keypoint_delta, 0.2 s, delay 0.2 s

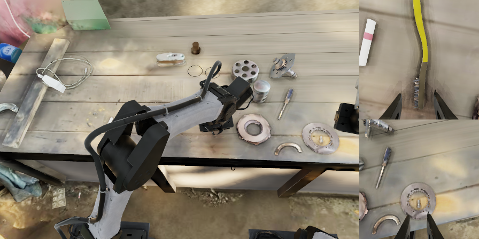R 388 559 301, 16 83 54, 96 0 -28, 20. L 48 678 366, -6 94 32, 99 2 13, 40. Camera 700, -8 86 50, 100 9 0

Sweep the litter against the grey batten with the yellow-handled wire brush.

R501499502505500498496500501 L500501500495501498504501499
